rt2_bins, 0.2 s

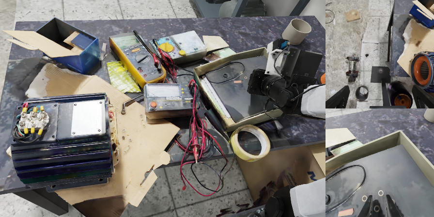R 371 -443 53, 74 -24 -62, -33 -94 -3, 20. L 278 342 303, 47 -1 -89, -1 -100 0, 95. Camera 37 7 555, 47 -24 -85, -26 -96 13

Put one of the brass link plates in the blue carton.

0 127 129 130 128 127 128 199 128 128 128 128 128 128 0
